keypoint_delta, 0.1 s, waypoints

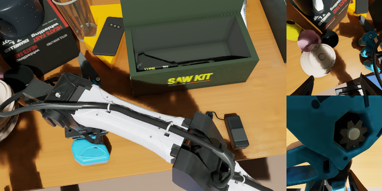R -152 642 234, 0 98 18, 99 -3 15, 38. L -367 416 264, 12 89 44, 97 -1 -23, 74. Camera 711, -3 89 45, 100 4 0

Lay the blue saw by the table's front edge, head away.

R503504501542498515467499503 L500499501496501500505501499
